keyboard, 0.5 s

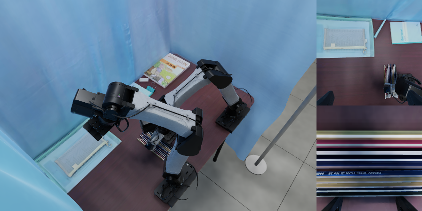R 15 991 548, 2 100 1, -75 1 66, 74. L -190 668 443, -30 85 43, 66 -14 74, 94. Camera 1005, -1 80 60, 100 1 0

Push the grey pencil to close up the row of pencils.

-
